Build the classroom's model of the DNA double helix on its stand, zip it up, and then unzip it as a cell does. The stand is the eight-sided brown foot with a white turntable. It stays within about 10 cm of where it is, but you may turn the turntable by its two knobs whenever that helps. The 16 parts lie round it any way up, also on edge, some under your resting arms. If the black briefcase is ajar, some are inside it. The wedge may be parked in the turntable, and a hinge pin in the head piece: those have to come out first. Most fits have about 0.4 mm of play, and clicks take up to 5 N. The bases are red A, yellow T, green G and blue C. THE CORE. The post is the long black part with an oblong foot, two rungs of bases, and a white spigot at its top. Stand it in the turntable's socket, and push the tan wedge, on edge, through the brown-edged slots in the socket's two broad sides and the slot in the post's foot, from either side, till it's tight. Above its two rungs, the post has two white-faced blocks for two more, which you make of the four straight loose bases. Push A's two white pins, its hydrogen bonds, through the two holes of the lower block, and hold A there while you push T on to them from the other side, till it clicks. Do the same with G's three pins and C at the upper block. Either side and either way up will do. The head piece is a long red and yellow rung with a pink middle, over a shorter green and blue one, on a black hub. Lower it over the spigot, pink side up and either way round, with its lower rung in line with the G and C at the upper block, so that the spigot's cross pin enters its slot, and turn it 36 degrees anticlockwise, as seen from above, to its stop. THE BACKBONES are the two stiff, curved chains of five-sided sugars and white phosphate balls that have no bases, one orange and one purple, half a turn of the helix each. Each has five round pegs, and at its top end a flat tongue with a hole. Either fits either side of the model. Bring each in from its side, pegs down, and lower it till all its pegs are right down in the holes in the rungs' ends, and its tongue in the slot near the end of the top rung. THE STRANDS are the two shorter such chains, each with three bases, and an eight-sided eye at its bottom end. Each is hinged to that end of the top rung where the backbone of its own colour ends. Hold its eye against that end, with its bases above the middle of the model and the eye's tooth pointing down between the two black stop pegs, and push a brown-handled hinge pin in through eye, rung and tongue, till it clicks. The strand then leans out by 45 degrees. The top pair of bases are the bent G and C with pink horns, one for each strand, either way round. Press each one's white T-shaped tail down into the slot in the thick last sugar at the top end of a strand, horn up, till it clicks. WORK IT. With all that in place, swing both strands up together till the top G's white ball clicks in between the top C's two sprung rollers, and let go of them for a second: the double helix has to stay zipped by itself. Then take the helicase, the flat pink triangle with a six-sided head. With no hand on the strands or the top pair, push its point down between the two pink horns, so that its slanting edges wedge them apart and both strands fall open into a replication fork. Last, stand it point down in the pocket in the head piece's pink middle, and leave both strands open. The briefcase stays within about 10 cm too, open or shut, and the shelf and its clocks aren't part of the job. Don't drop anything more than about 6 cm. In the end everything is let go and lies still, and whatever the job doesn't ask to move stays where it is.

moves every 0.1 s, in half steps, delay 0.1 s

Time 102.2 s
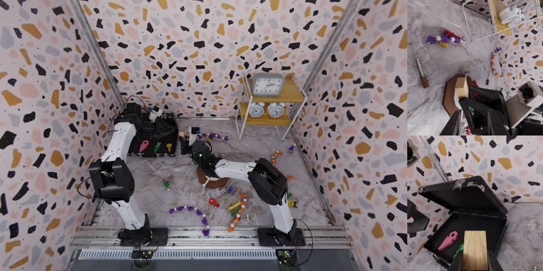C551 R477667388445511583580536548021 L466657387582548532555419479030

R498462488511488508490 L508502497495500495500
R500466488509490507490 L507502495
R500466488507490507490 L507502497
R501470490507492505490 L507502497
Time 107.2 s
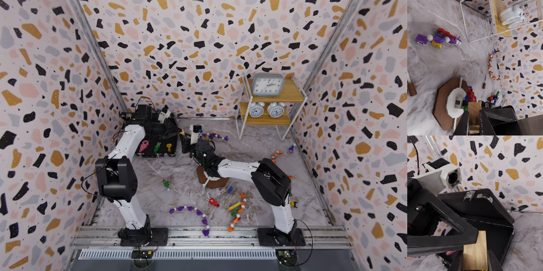C551 R477662387441505581576537553021 L475661389583547531553417482012

hold
R500504500
R500506500
R500506500
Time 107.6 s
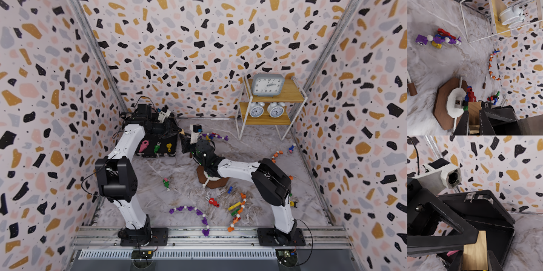C551 R477661387441504581576537554021 L475660389582547531554418482012

R500506500
R500506500 L502504500
R500506500 L502504500
R500506500
R502506500
R502504500
hold
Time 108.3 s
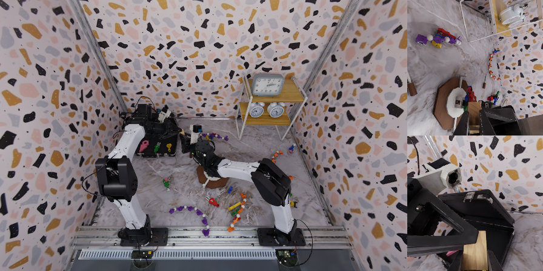C551 R477661387441504581576537553021 L475661389583547531554418482012

hold
R502502498500500498514
R502502500500500498511
R502502500500500498509
R500498498
R500494500 L497504504496496501490
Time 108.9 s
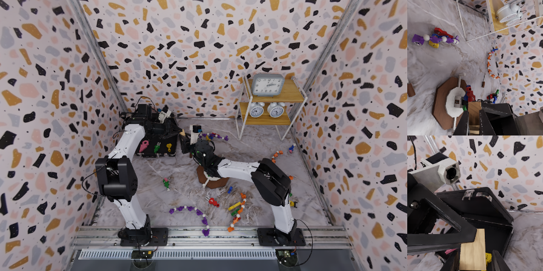C551 R477662387442506581577536553032 L476660389584546530552417479012

R502494500 L497504504496496501490
R505492495 L497504504
R507490491501500504500 L497504504
R510490483499500504500 L497504504
R515482478501498504500 L497504504
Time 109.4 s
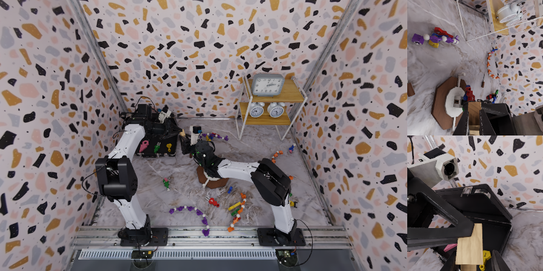C551 R477665386441508580577535553032 L476660389584546530552417481012

R520474473 L498502502
R527466469501500504500 L496498501
R533470468497504504500 L496496501
R537472469493506505500 L498496502
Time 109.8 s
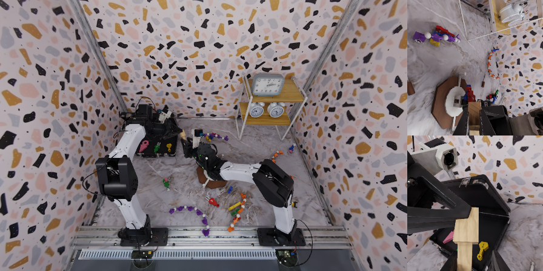C551 R480667383440510580577534553032 L476661389583547529553417482012

R540504449480512501500 L498496502
R542538433464518497500 L500496500
R549570410457522492500 L500494500
R557586399455524489500 L500494500
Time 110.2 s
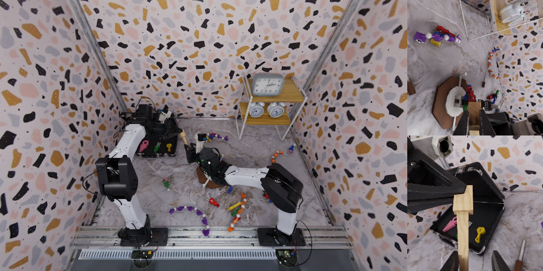C551 R485672375443521580580537547032 L476661389583547529553417482012

R572590395460526486500 L503524494473486504490
R582586397464528485500 L508554489444474510490
R587574403472526486500 L514576486427468514490
R586562409480524487500 L526592486421468517490
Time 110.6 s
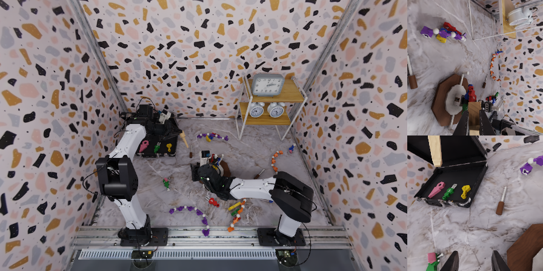C551 R495691354454546576588535532032 L476665389579554529557418500012

R575548426487518490500 L528598486423468517490
R561536440493516493500 L524596485426468520490
R546526462497512495500 L523594483432468523490
R536522475498510498500 L525592483434468525490
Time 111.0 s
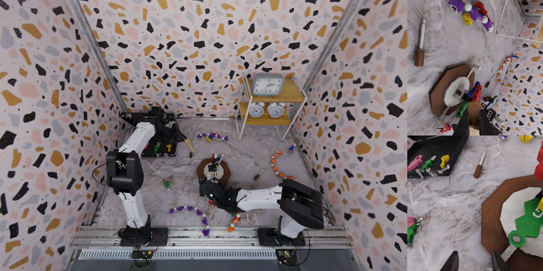C551 R504700343461555574592530526032 L481676388572567519561427531012

R524506489502510500500 L523584481442472524490
R514492498503508505500 L519576481448476523490
R506482501505508507500 L513570478454476524490
R506482503505506505500 L511566477456476524490
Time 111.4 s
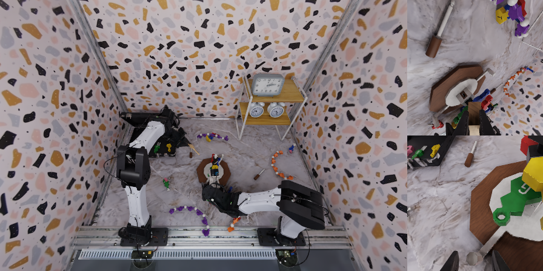C551 R507704341464557574593528524032 L486687387561579508563445556012

R506482503505506505500 L510564473458478524490
R506482503505506505500 L508564471458478524490
R504482501503506507500 L506564471460478525490
R500484500503504507500 L506562471460480527490
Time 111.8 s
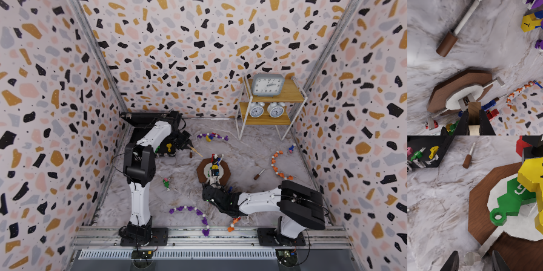C551 R507704341464556575593528523032 L489694385554584502562459567012

R500490502 L506558471464482525490
L507554469468484524490
L503548468473486520490
L500540472475490517490
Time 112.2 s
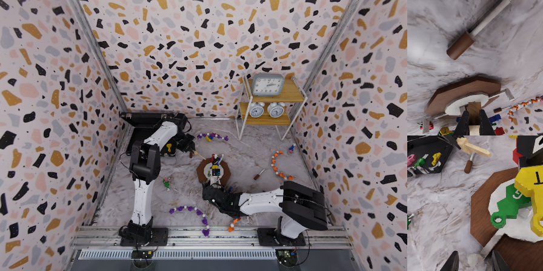C551 R507702341464554576593530522032 L491700384546589495560473576012

L498536473477490517490
L496538473477490517490
L496540469475488521490
L497542467475488523490
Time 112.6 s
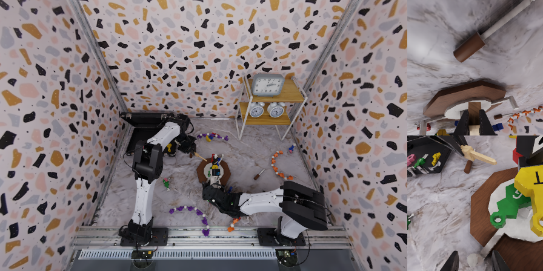C551 R507702341464554576593530522032 L492703383541591492557481580012

L499544467475488523490
L499544464475490521490
L499538467477492517490
L498534469480494515490
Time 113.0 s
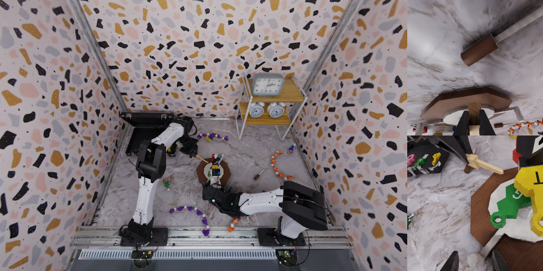C551 R507702341464554576593530522032 L493707381536593489555489583012

L498532471482494516490
L498532471482494516490
L496528471482496514490
L494524473484496510490
